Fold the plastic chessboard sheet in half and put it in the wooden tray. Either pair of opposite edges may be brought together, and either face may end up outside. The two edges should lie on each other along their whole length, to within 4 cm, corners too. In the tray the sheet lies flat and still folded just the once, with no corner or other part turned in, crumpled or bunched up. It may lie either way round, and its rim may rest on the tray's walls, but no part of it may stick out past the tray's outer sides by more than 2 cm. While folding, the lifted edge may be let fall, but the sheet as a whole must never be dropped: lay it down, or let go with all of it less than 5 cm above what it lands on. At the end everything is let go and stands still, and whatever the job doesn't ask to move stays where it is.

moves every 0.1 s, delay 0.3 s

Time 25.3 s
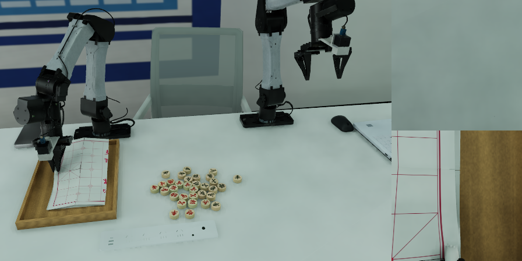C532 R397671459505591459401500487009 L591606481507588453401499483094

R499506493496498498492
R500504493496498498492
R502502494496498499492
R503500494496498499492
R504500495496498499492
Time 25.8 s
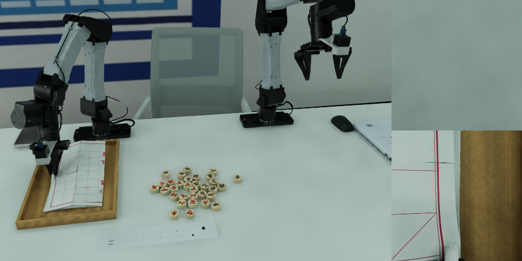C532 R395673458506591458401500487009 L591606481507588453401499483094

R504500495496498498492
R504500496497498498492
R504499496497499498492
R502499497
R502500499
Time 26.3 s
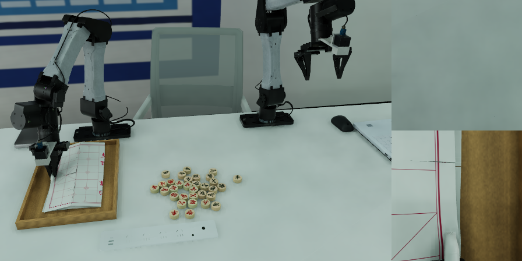C532 R395674457506590456401500486009 L591606481507588453401499483094

hold
hold
hold
hold
hold
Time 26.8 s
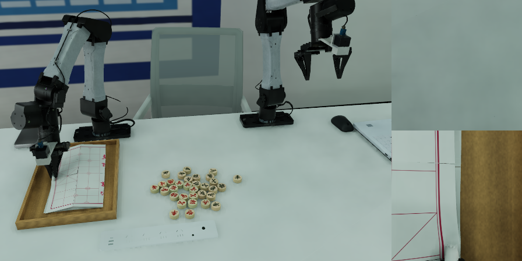C532 R395674457507589454401501485009 L591606481507588453401499483094

R500500500500500500520
R500500500500500500520
R500500500500500500517
hold
hold
hold
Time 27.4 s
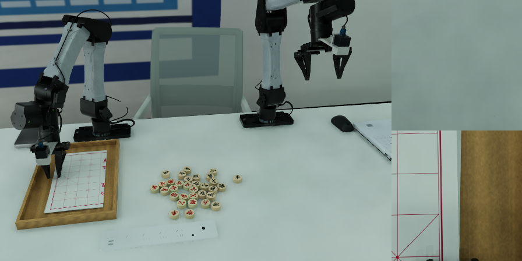C532 R395674457508589454401501485027 L591606481507588453401499483094

R500477500
R499454500
R499431499500500501533
R498419497499500501533
R502423505502500500540
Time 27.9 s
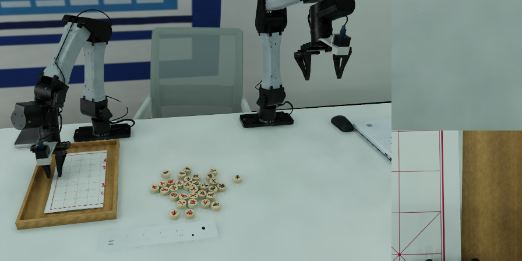C532 R396671457508589456401502485028 L591606481507588453401499483094

R506430512505500498534
R508456514507500497524
R507478514506500497507
R507497513506500497500
R505500510505500498500
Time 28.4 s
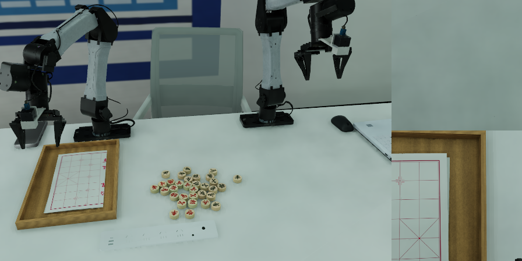C532 R393640453505586450401497485094 L591606481507588453401499483094

R503498505
R501497503
R500496501
R499495499
R499495498
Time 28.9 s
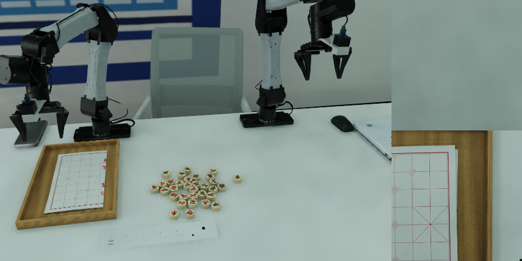C532 R395640457508589455401501485094 L591606481507588453401499483094

R499496498
R499498499
hold
hold
hold
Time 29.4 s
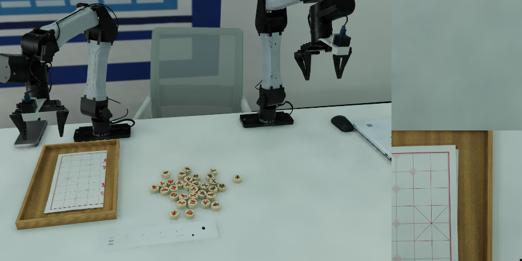C532 R395639457508589455401501485094 L591606481507588453401499483094

hold
hold
hold
hold
hold
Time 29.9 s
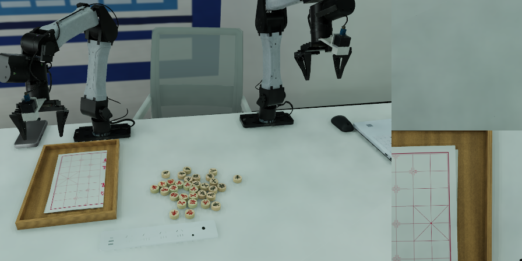C532 R395639457508589455401501485094 L591606481507588453401499483094

hold
hold
hold
hold
hold
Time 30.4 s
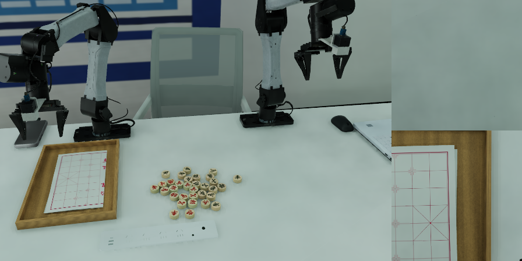C532 R395639457507589455401501485094 L591606481507588453401499483094

done
